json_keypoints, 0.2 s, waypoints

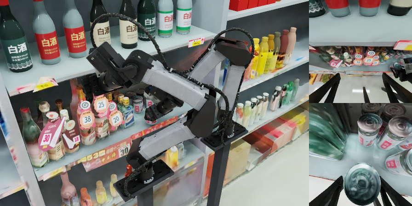R 271 -16 52, 67 13 -73, 17 -98 -1, 76. L 193 262 325, 84 3 -54, 3 -100 -1, 93. Camera -586 578 777, 69 -49 -54, -58 -81 0
{"right": {"points": [190.0, -31.9, 138.9, 262.5, 30.8, 52.2, 279.1, -63.7, 50.9]}, "left": {"points": [92.3, 258.5, 389.8, 194.8, 205.4, 324.4, 191.8, 318.5, 325.8]}}

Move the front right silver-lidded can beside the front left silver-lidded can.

{"right": {"points": [166.4, -44.5, 159.2, 235.7, 15.7, 68.2, 252.6, -79.0, 69.2]}}
